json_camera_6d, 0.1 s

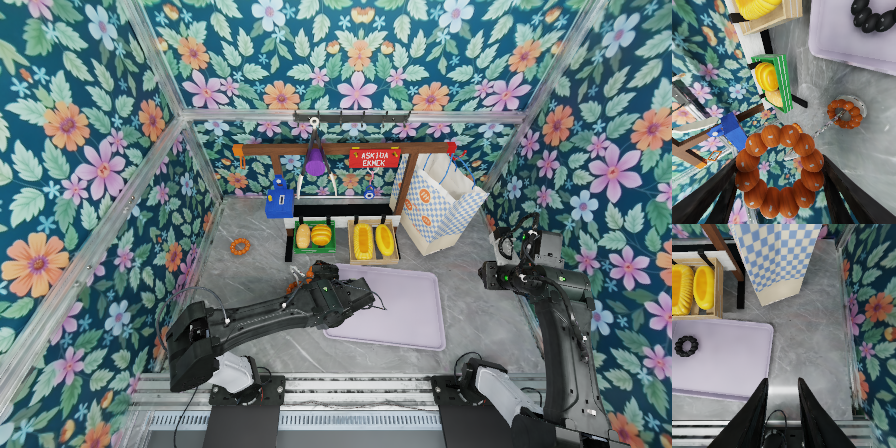R 400 129 730, -1 8 100, 100 1 1, 33. L -51 145 778, -25 -31 92, -16 95 27, 75. Camera 901, 1 -63 -78
{"right": {"position": [0.400, 0.129, 0.730], "rotation": [0.007, -0.997, 0.080, 1.000, 0.008, 0.013], "gripper": 0.033}, "left": {"position": [-0.051, 0.145, 0.778], "rotation": [0.956, 0.079, 0.283, -0.159, 0.949, 0.273], "gripper": 0.075}}

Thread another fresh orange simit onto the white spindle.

{"right": {"position": [0.400, 0.129, 0.730], "rotation": [0.006, -0.997, 0.080, 1.000, 0.007, 0.013], "gripper": 0.032}, "left": {"position": [-0.066, 0.149, 0.789], "rotation": [0.875, 0.196, 0.442, -0.306, 0.933, 0.192], "gripper": 0.071}}
